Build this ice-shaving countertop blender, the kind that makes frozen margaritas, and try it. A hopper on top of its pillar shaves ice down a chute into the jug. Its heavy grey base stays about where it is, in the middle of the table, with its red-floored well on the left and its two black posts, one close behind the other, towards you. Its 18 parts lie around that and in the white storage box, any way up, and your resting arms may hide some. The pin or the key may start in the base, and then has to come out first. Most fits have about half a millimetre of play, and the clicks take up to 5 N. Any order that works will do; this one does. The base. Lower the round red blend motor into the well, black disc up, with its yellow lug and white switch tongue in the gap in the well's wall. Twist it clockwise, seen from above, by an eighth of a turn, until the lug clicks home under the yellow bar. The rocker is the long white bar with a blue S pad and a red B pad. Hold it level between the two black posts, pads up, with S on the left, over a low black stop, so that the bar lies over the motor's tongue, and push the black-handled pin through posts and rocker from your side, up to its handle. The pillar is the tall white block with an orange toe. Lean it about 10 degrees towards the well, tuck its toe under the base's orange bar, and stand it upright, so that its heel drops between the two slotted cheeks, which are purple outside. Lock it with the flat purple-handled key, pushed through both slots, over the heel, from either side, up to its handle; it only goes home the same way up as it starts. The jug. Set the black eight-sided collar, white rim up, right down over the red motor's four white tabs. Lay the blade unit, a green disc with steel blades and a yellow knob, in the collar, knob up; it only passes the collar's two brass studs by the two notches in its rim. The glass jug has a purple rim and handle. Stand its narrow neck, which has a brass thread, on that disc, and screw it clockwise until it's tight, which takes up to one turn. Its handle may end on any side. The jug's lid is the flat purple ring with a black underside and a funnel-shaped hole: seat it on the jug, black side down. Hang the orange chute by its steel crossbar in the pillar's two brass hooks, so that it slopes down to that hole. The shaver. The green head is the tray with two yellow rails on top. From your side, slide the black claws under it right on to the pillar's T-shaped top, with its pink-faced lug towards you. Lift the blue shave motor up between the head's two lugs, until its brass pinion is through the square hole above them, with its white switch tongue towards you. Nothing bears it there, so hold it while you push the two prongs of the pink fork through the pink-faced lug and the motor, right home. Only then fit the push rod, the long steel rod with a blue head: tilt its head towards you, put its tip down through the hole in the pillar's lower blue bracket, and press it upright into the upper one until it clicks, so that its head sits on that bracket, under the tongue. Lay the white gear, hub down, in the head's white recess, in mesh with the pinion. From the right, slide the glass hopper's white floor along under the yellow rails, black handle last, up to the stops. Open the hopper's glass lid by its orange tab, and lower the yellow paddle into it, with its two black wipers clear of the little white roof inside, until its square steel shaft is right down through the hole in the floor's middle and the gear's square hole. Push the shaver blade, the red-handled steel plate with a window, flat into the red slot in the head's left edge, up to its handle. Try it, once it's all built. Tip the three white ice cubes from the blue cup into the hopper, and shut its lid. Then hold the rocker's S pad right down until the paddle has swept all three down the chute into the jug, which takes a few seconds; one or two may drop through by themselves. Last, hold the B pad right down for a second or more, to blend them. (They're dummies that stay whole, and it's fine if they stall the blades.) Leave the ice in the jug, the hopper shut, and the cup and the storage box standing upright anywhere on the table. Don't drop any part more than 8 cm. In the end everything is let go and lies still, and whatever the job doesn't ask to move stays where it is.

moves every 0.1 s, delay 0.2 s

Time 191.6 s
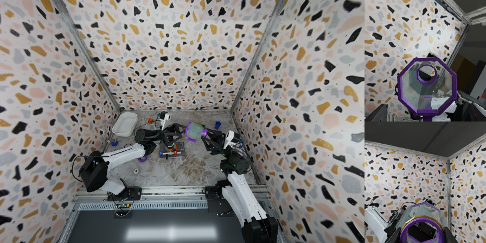C551 R527614328424443531538499592045 L506620333590460485465450421093

R500502501
R500502501
hold
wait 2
L507497498
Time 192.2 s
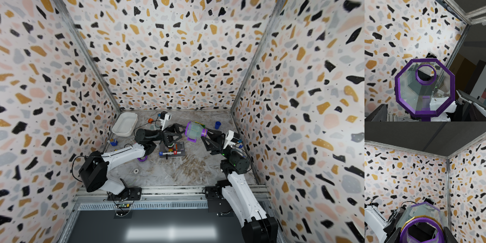C551 R526615328423444532538500592045 L506620333591461485465450421093

L513494497
L517492497
L519494500
L521498502
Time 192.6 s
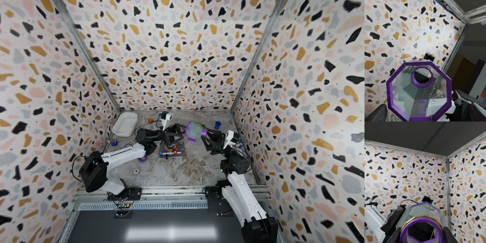C551 R527615328423444532539500592045 L508618331590460484464451421093

R500501502 L522499503
R500502502 L518503503
R499502502 L515504503
R499502502 L514504503
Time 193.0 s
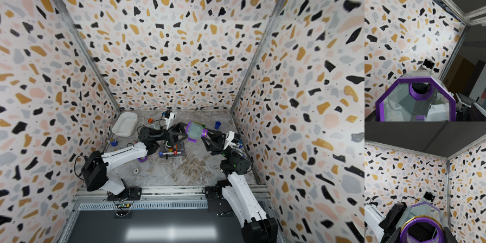C551 R527614327424443531539498592045 L513615330590460484464451421093

R499502502 L515504503
R499502502 L513504503
R499501502 L513505503
R499502502 L513505503
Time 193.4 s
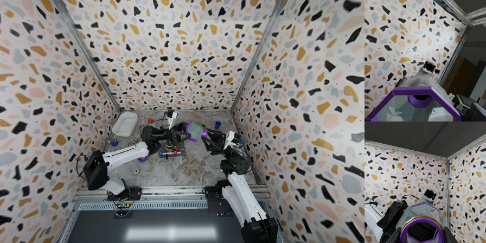C551 R527614327424443531539498592045 L516613330590460484464451421093

R499502501 L513505503
R499502501 L511506503
R499501501 L508507504
R499502501 L507508504
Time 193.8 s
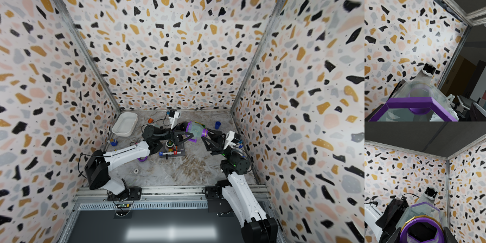C551 R527614328424443531539499592045 L518612330590460484464451421093

R499501501 L507508504
R499501501 L507508503
R499501501 L507508503
L506508503
L506508503
L506508503
L506508503
L506508503
L505507503
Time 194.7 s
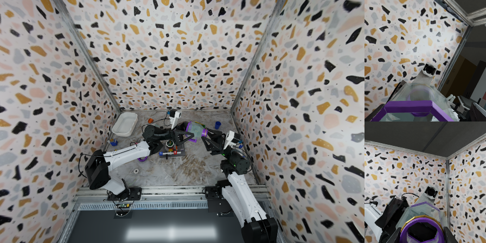C551 R527614328424444532539499592045 L518612330590460485465451421093

L503505502
hold
hold
hold
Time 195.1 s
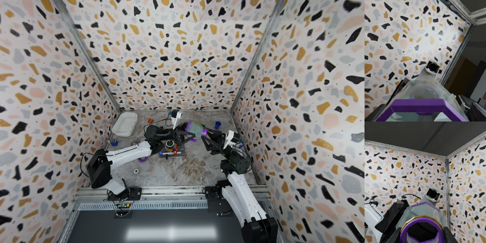C551 R527615328424444532539500592045 L520614331591461485465449421093

hold
hold
hold
hold
L500500500500500500460
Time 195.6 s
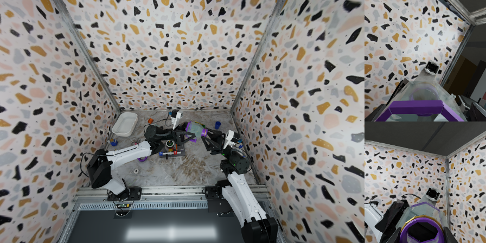C551 R527615328424444532539500592045 L520614331591461485465450421093

L500500500500500500460
L500500500500500500460
L499499499500500500460
L499499499501500500460
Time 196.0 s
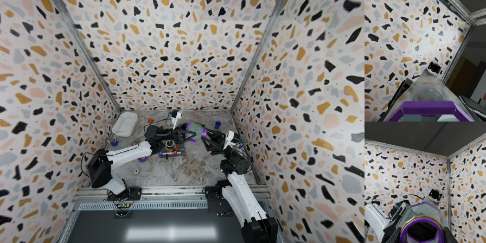C551 R526614327423444531538499592045 L520614331591461485465449421068

L499499498501500500460
hold
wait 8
R500500501500500500526
R500500501500500500526
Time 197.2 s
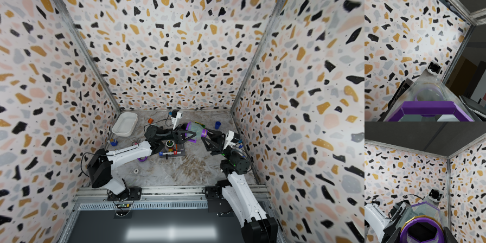C551 R526614327423444531538499592045 L520614331591461485465449421068

R500500501500500500523
L498497500
L498496500
L498496500
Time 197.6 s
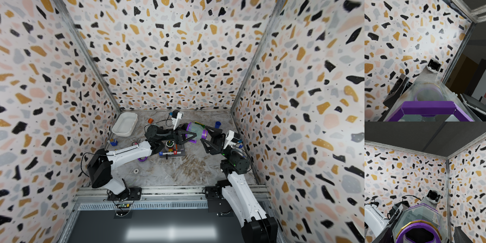C551 R527614328424444532539500592070 L521615331591462485466450420068

L498496500
L498496500
L498496500
L498496500
L498497500
L498497500
L498497500
L498497500
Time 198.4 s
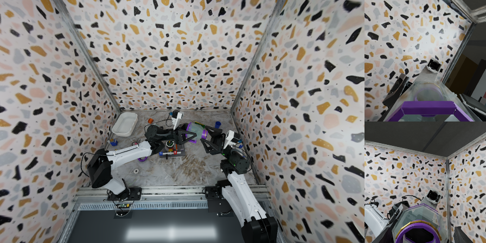C551 R527614328424444532539499592070 L521615331591462485466450421068

L498497500
L498497500
L498497500
L499498501
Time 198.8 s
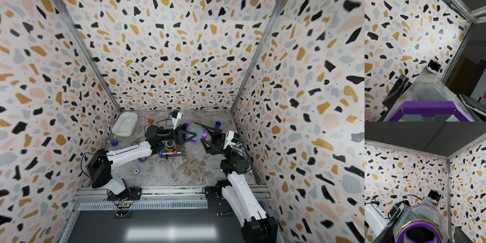C551 R527614328423444531538499592070 L520615330591462485465450421068

hold
hold
hold
hold
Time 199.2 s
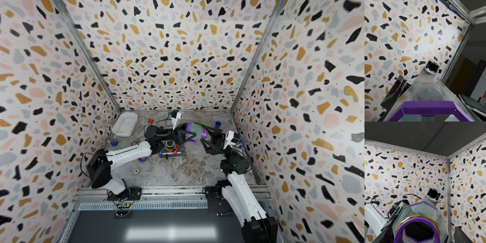C551 R527614328423444531538499592070 L520614330591461485465450421068

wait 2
R505509499
R510518497
R513531495501502501500
R511541494501502501500
R504543496505508501500 L504504508496499503490
R498541499509514501500 L508506515492497505490
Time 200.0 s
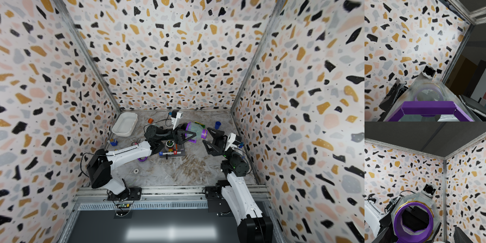C551 R530620328425443534542498591070 L520614330591461485465450421068

R494538508509517497500 L512510523488495508490
R494537521506520493500 L514512529485494510490
R496533529503520492500 L514515530485494510490
R493538533499517489500 L515521533484493511490
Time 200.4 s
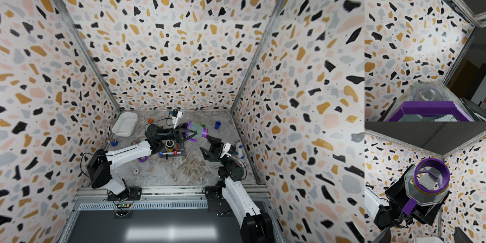C551 R529632327426443536549491587070 L521614333592463489469445423068

R491542536497515487500 L515526535483492512490
R491542534497513486500 L515528535483492513490
R490544531497511485500 L513528534484492513490
R489544528498509484500 L512527533484492512490
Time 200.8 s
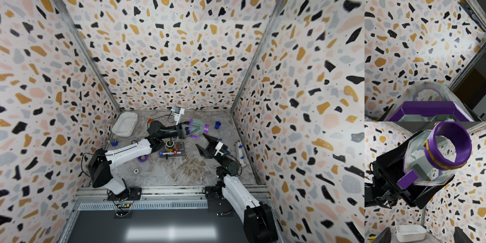C551 R526641337426451546559484579070 L524617340595470500478433429068

R488543526498508483500 L511527532485492512490
R488543524498506483500 L510529531485492512490
R488541522499504483500 L508530531485492512490
R488539521500503483500 L507530530485492512490
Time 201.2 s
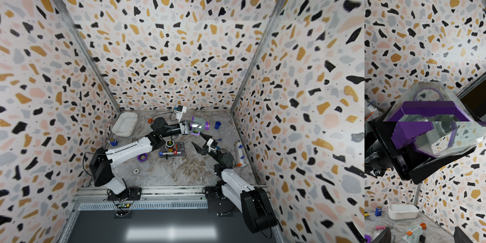C551 R522654346423466554562479575070 L526622347597480511491422438068

R491525512502501488500 L505524523489495509490
R490525508503499488500 L504524521489495509490
R489525506504498487500 L503525521489494510490
R487534510503497485500 L503526524487493510490
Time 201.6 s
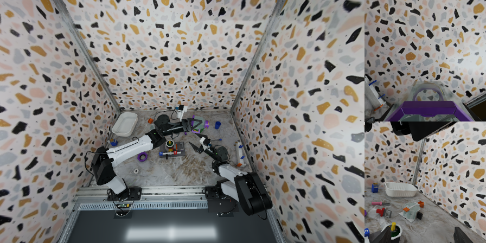C551 R520667354421482558561474575070 L527628354598491520503415448068

R490523505503497489500 L503522520490495508490
R490525503503496488500 L501524520490494509490
R489528502504495488500 L500526519489494510490
R487538505502494486500 L499527521488493510490
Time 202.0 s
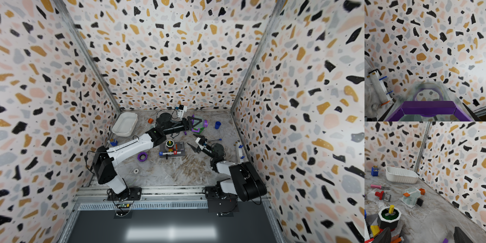C551 R518677358419493558557468576070 L527632358596501527513411457068

R490529501502495489500 L500522517491495508490
R491526498504494489500 L499525517490494509490
R490528497504493489500 L498527517489494510490
R489540498502492487500 L496528519488493510490
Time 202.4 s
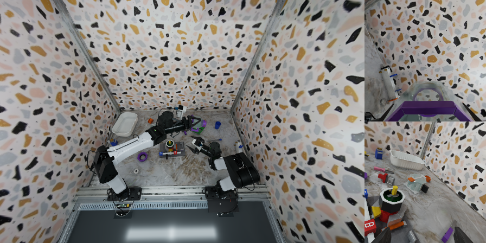C551 R516689361417505556550463578070 L526637362594511533523409466068

R491530496501493490500 L497524516491495508490
R491528493502492491500 L495527516490494509490
R491530492503491490500 L493530516488493511490
R491533492502491491500 L493528515489493511490
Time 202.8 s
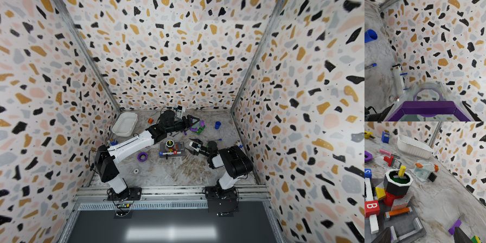C551 R514699362416515552542458581070 L524642366590521538532408476068

R493530491502492493500 L488532517487491513490
R494525491503494496500 L484537517485489515490
R494514492504495498500 L480541516483488517490
R494503493505495500500 L476544515483487518490
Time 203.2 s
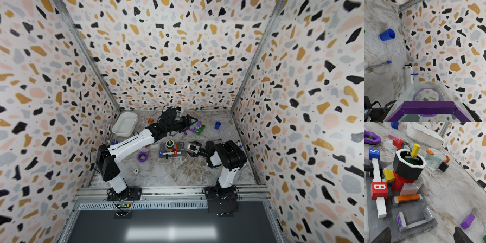C551 R513711361415524547534457584070 L521648369584534543543410488068

R495493495506496501500 L472545512482486519490
R496492495505496501500 L470546510482486520490
R496494494503497501500 L467544507482486521490
R496495494503497501500 L465543504483486521490
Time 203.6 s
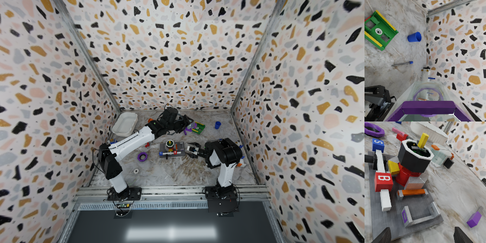C551 R513714361415525546532455584070 L514656373571552547556418506068

R496495494502497501500 L462542501483486522490
R496495494502497501500 L461541498483487523490
R496495494502497501500 L460539496483487523490
R496495494502497501500 L459539494483487524490
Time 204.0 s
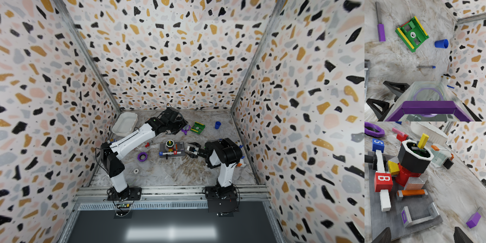C551 R513714361415525546532455583070 L505664374553570548568431525068

R496495494502497501500 L458537491483486525490
R497496494502497501500 L458535489483486526490
R498496495502498501500 L459534487484487527490
R499497496 L461534484485487527490
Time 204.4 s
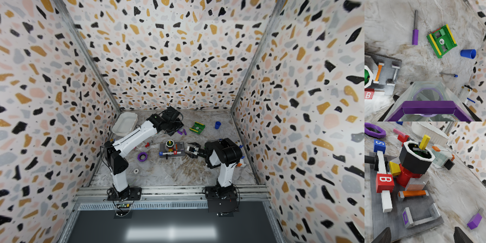C551 R512714360414525545531455584070 L495670374533583545575448541068

R499498497 L464533482486488529490
R500499497 L466532481486488530490
R500499497 L470529479488490530490
R500499497 L471527478489491530490
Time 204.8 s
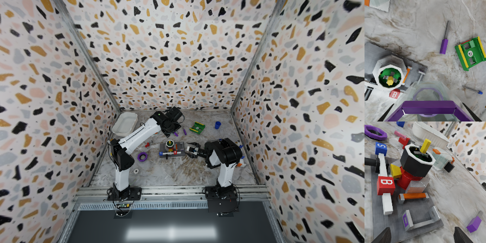C551 R512713360414524544530454583070 L487675373509591540578468554068

R500499497 L472522480490493525490
R500499497 L476520485492495519490
R500499497 L480519488494497514490
R500499497 L484520490494498512490
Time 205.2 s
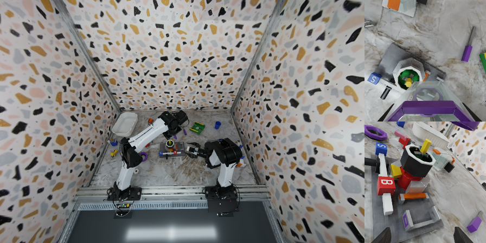C551 R512713360414524544530454583070 L483679370489593535578486561068

R500500497 L486521490494499510490
R501501498 L489519491495499508490
L490519492495500508490
L491513492496500507490
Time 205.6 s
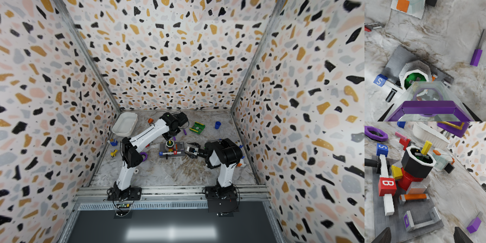C551 R511712360413523544530453583070 L481683369484593533577491563068

L491508492497500506490
L490507492496500507490
L489506491496500507490
L490504491496500506490
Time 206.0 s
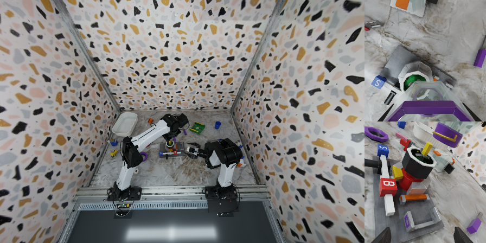C551 R511712359413523544530453583070 L481685369483593533577491563068

L490504491496500506490
L489504491496500506490
L489504491496500507490
L489504491496500507490
L489504490496500507490
L489504490496500507490
L489504490496500507490
L489504490496500507490
L489505490496500507490
L490504491496500506490
L491505492496500505490
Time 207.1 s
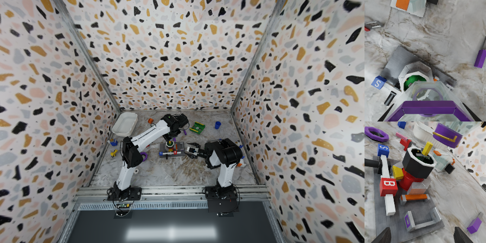C551 R511712359413523544530453583070 L481686369483593533577492564068

L492504494497500504490
L493504494497500504490
L493503494497500504490
L494502495497500504490
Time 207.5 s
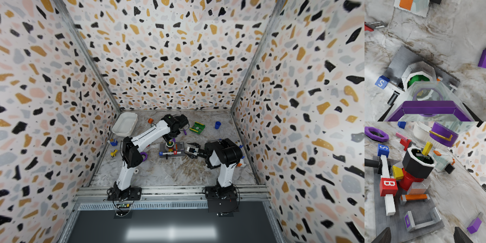C551 R511712359413523544530453583070 L480686368481593532577494564068

L494502495497500503490
L494502495498500503490
L495502496498500503490
L495502496498500503490
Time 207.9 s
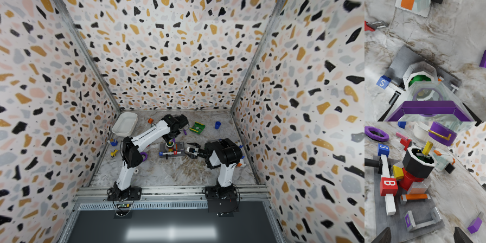C551 R511713359413523544530454583070 L480686368481593531577495564068

L495502496498500503490
L495502496498500503490
L495506495498500505490
L496509494497500506490
L497509494498500506490
L497512496497500505490
L497516498497500504490
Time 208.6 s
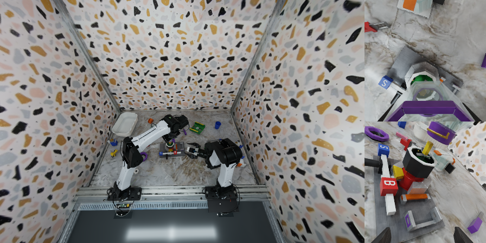C551 R511713359413523544530454583070 L480686367479593531577496563068

L496518498497500504490
L497519499498500503490
L499516501
L500510502
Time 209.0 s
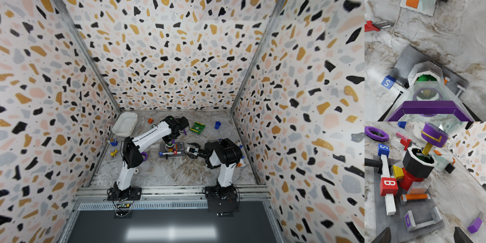C551 R511713359413523544530454583070 L479689366476592530577499563068

L501505502
L500503502
L499503501
L499503500
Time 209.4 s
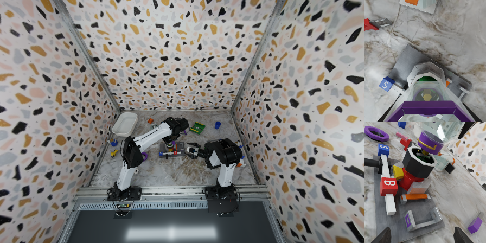C551 R511713359413523544530454583070 L479691366476592530577500563068

L498503500
L498503500
L498502500
L498502500
L498502500
L498502500
L498502500
L498502500
L498502500
L498502500
L499502500
L499502500
L499502500
L499502500
L498502500
L499502500
L499502500
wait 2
L499502500
L498505500
L498508500
L498508500
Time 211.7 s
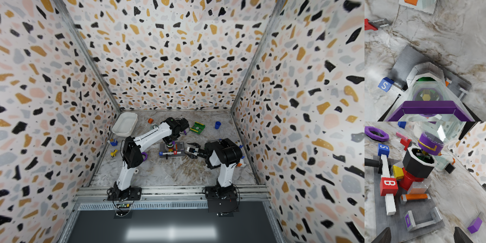C551 R511713359413523544530454583070 L479692367476592530577500563068

L500503501
L501499502
L501498502
L500498501
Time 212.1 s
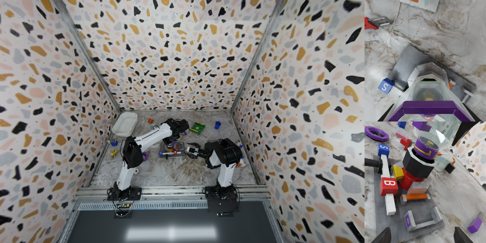C551 R511713359413523544530454583070 L479694366475592529577501563068

L500498501
L500498501
L500498501
L500498501
L500498501
L500498501
L500498501
L500498501
L500498501
L500498501
L500498501
L500498500
hold
L500498500
hold
hold
L500498499
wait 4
L500501500
L500504500
L499506500
L499508500499499500490
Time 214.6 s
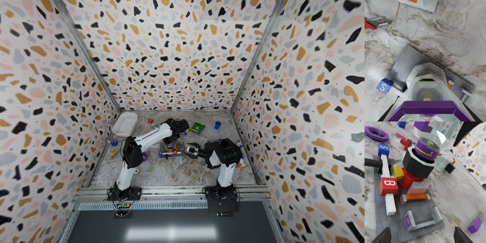C551 R511713359413523544530454583070 L479694367475592530577500563068

L499508501
L500508501
L499510500
L499510500
